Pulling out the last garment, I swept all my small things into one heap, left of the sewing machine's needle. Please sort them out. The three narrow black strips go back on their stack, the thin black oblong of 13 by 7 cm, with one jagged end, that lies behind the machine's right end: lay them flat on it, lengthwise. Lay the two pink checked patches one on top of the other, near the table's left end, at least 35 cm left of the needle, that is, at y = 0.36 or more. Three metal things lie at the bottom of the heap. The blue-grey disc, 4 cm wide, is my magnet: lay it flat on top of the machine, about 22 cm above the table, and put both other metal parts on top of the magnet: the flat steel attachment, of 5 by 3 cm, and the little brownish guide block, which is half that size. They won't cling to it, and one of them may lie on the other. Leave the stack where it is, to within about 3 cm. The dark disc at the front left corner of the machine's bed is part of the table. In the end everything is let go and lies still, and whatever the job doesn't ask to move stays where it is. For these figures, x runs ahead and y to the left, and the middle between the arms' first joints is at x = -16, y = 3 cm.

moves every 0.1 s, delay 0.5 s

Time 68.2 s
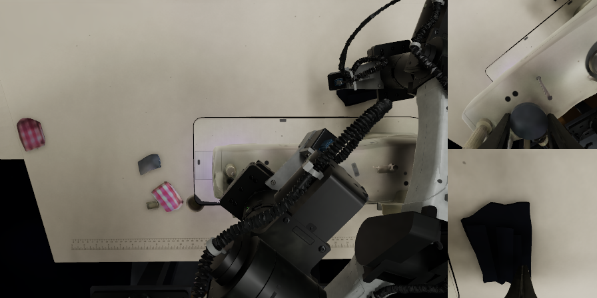C594 R579680277501599511483489598000 L519628231512597519578502438039

L502496503501500497500
R500498500 L502496503501500497500
L502496503501500497500
L502496503501500497500
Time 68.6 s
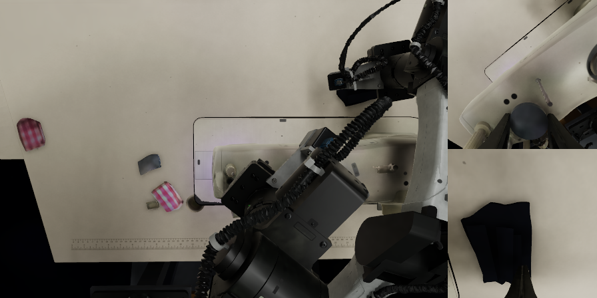C594 R579680277501599511483489598000 L519629231512598518578502437039

L502496503501500497500
L502496503
L502496503
L501496503
L502496502
L502496501
L501496501
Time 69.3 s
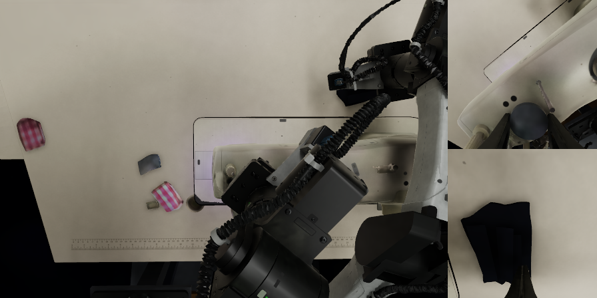C594 R579680277501599511483489598000 L519629231512598517578501438039

L501496500
L501496500
L500497500
L500497500
